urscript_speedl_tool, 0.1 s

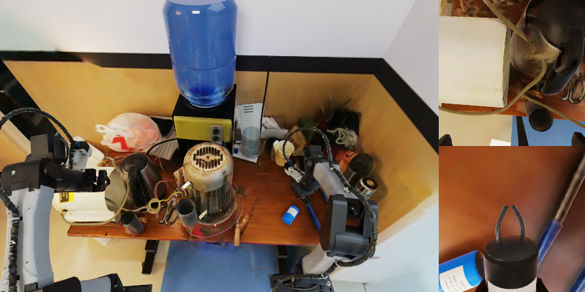R 319 790 452, 3 99 16, 88 -10 47, 34. L -409 578 373, -4 88 48, 100 2 4, 93. Camera 879, -1 74 67, 100 1 0

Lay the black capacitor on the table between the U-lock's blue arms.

speedl(in_tool([-0.043, 0.078, 0.006, 0.01, 0.00, -0.03]), a=5) # right
rq_move(255) # right
speedl(in_tool([0.000, 0.000, 0.000, 0.00, 0.00, 0.00]), a=5) # left
rq_move(0) # left
